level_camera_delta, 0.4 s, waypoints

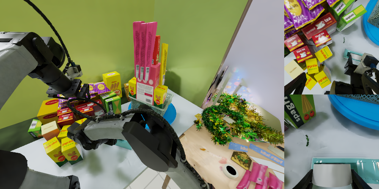R -149 489 350, 23 68 70, 96 -4 -29, 61. L -274 260 359, 2 90 44, 100 -1 -2, 93. Camera 569, 1 56 83, 100 -2 0

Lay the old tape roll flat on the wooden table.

R502473500502500502459
